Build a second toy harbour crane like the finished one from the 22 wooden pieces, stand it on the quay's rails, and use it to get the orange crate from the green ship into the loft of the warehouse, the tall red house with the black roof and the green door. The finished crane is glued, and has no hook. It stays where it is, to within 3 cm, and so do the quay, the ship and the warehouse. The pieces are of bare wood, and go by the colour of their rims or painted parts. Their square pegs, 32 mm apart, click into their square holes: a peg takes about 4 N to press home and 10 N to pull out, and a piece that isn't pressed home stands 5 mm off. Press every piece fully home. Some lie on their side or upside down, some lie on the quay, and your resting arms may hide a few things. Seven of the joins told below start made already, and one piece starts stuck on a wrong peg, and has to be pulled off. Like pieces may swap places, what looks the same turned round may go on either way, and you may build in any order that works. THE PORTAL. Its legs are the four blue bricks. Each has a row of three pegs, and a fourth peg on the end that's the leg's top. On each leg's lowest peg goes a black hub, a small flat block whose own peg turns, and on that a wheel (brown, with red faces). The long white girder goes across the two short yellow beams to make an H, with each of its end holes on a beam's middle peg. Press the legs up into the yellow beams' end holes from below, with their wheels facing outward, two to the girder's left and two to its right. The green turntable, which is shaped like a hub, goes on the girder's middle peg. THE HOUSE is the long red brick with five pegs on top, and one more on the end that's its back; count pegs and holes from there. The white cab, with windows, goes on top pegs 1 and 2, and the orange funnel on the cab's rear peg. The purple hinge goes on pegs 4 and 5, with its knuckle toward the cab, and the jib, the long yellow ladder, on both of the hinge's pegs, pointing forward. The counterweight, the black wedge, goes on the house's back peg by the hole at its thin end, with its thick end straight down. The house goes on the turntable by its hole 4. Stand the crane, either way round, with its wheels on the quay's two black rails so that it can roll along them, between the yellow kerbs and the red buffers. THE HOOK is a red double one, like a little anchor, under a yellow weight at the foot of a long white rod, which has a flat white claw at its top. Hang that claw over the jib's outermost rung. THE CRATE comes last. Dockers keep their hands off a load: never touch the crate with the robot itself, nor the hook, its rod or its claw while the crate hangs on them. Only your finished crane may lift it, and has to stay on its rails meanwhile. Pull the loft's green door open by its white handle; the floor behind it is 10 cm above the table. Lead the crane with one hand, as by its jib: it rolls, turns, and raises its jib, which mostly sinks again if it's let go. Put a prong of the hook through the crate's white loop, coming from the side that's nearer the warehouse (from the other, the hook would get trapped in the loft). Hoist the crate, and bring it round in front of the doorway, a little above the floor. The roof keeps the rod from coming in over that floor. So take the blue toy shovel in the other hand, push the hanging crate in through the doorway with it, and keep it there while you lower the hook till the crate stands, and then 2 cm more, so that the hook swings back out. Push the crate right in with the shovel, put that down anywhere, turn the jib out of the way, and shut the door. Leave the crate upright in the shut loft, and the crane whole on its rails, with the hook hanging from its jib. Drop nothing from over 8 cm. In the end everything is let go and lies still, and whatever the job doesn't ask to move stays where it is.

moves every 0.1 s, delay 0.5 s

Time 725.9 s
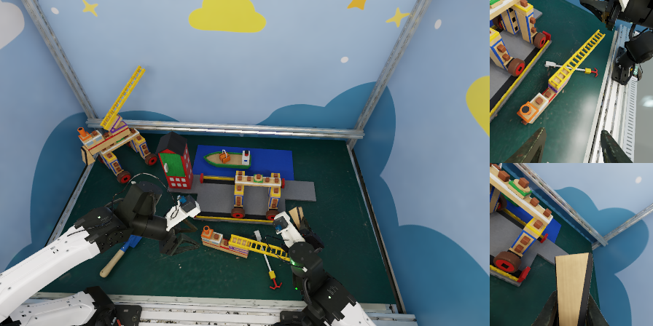C551 R548682338509524597571430510023 L475675321579561504530467410054

R458465485507469495490 L501500494494500500500
R458465485507469495490 L502498495496501500500
R459466484507469495490 L502498496
R458468484507469494490 L502498496
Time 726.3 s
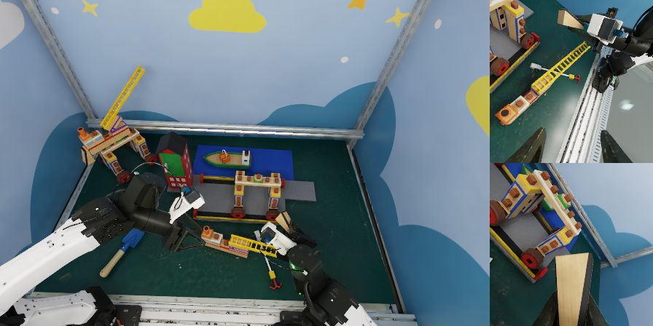C551 R540684336490529595554421530023 L479667318581559498533452418054

R458469482507469494490 L502498496
R458468482506468495490 L502497496
R459467481506468495490 L502497496
R460467481506468496490 L502497496
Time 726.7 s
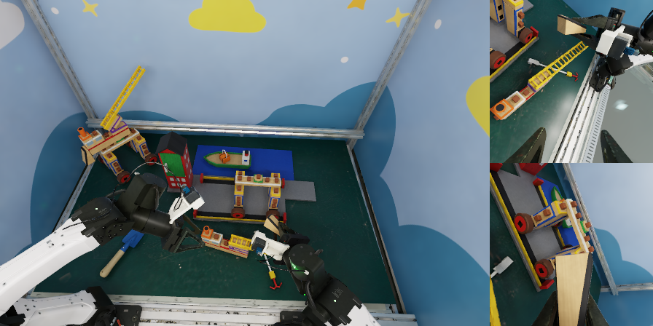C551 R532682333471533590535416542023 L479667317580560496534449421054

R461467481506468496490 L502497496
R462469481506468497490 L502497496
R463469481505468497490 L502497497
R463469480505468498490 L501498498
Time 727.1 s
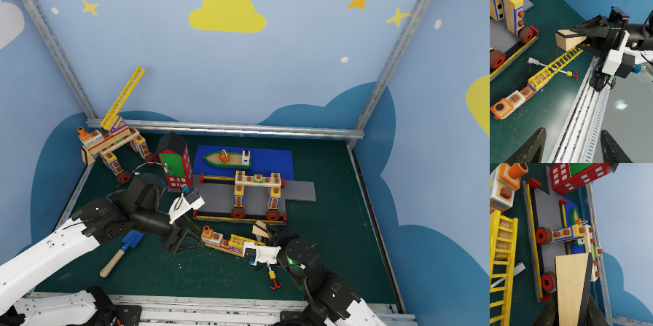C551 R523682331456540580511413549023 L479667317580560496534449421054

R463468479504468498490
R464469479503468499490
R466470479503468500490
R473472481503474503490
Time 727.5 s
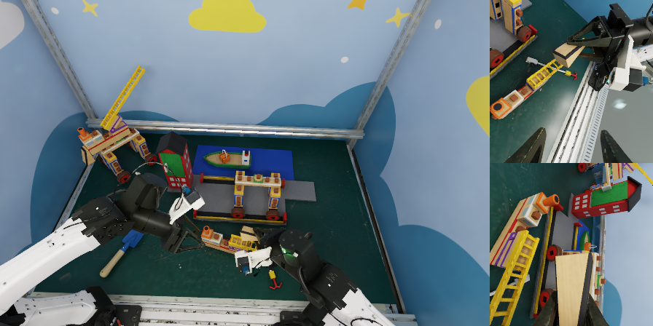C551 R514681328442548566487415551023 L479667317580560495534448421054

R476474482502477504490
R479472482502479505490
R478470484501480506490
R479471485501481506490
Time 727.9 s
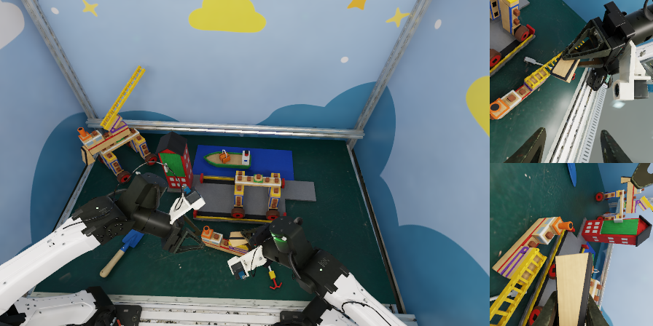C551 R505680325434557549465419547023 L479666316580559494533447422054

R481473486501482507490
R482473486501483507490
R482474486500483507490
R483473487500485507490
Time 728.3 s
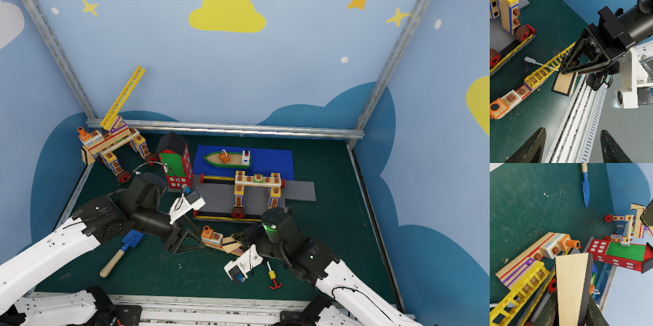C551 R500681323430563535452423542023 L479666316580559494533447422054

R486473489501488508490
R489473490501491509490
R490474490501492509490
R490473491501493509490
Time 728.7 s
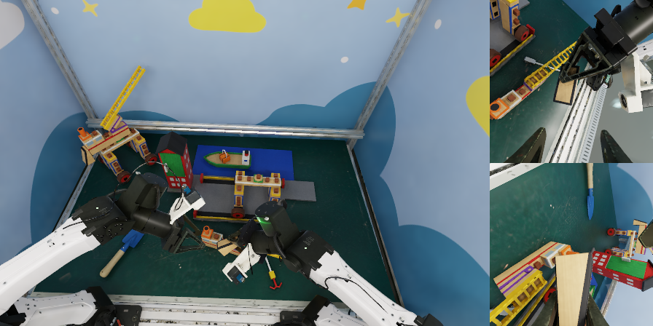C551 R497680321429565525445426538023 L479666316580559494533447422054

R490473492502494510490
R490473493502494510490
R490473493502494510490
R490473493502494510490
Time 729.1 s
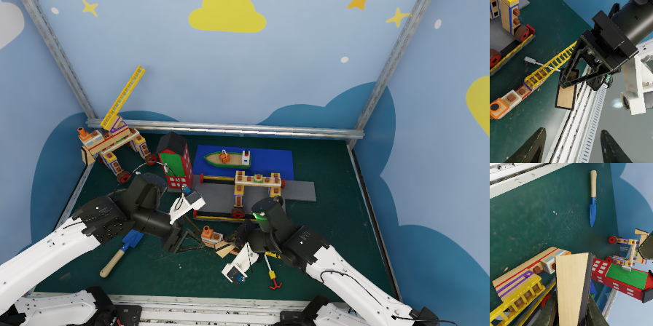C551 R495680321428567520442427536023 L479666316580559494533447422054

R490473493502494510490
R490473493502494510490
R491475494502495509490
R493480495501496507490
R495488497501497505490
R497493498500498503490
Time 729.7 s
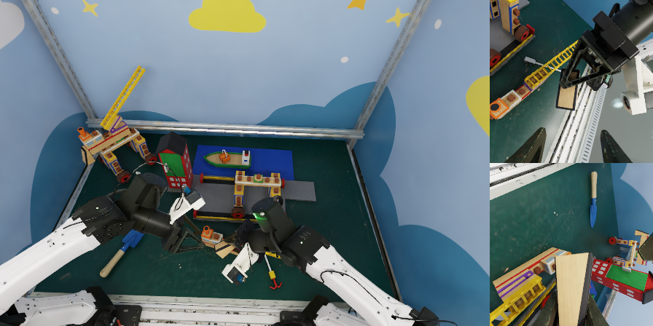C551 R495680320428567519442427535023 L479666316580559494533447422054

R497495498
R497495499
R498495499
R498495499
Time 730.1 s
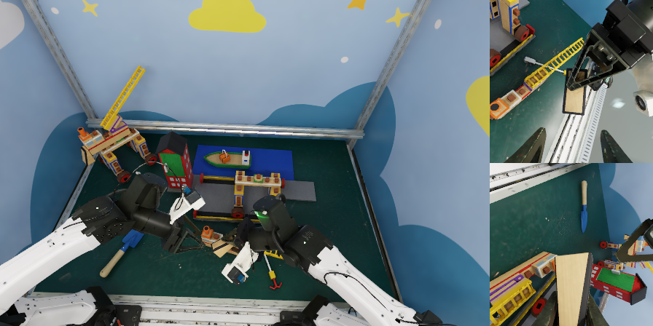C551 R494675319424562518445423532023 L479666316580559494533447422054

R498495499
R498495499
R498495499
R498495500
R498495500
R498496501
R499498501
hold
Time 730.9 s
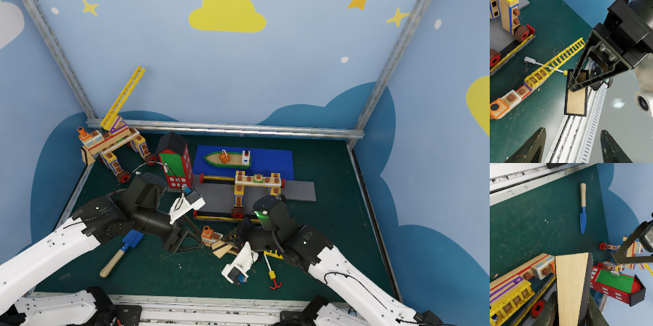C551 R493675319423562517445423532023 L479666316580559494533447422054

hold
hold
L507505499501501499500
L513511498501502498500
